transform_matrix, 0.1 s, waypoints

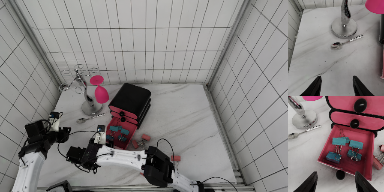R 235 137 142, 78 -6 -62, -11 -99 -4, 63. L 294 359 156, 75 -7 -65, -9 -100 0, 55. Camera -115 -57 901, 65 -1 -76, -1 -100 0
right matrix: 0.613 -0.107 0.782 0.235 -0.101 -0.993 -0.057 0.137 0.783 -0.045 -0.620 0.142; gripper: 0.063
left matrix: 0.652 -0.085 0.753 0.294 -0.054 -0.996 -0.066 0.359 0.756 0.002 -0.654 0.156; gripper: 0.055

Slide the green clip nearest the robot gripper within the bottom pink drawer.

right matrix: 0.739 -0.158 0.655 0.317 -0.088 -0.987 -0.138 0.122 0.668 0.044 -0.743 0.099
left matrix: 0.652 -0.086 0.754 0.294 -0.055 -0.996 -0.066 0.359 0.757 0.002 -0.654 0.155
